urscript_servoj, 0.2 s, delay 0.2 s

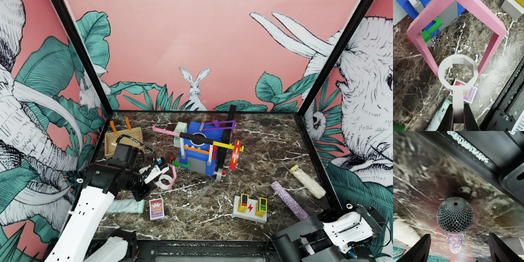R joints -70 54 30 -65 -20 76, 95 -399 62, 33 8 -94, -53 84 -12, 70. L joints -16 55 60 -72 19 41, 184 209 202, 29 -39 -88, -83 -55 -3, 12. Camera -122 55 888, 63 0 -77, 0 -100 1
servoj([-1.2275, 0.9385, 0.5294, -1.1308, -0.3527, 1.3185]) # right
rq_move(68) # right
servoj([-0.2735, 0.9519, 1.0399, -1.2525, 0.3233, 0.7146]) # left
rq_move(224) # left

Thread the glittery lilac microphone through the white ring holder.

servoj([-1.2133, 0.9945, 0.4004, -0.9036, -0.3513, 1.3691]) # right
rq_move(66) # right
servoj([-0.0434, 1.0051, 1.0973, -1.1475, 0.3728, 0.5627]) # left
rq_move(255) # left
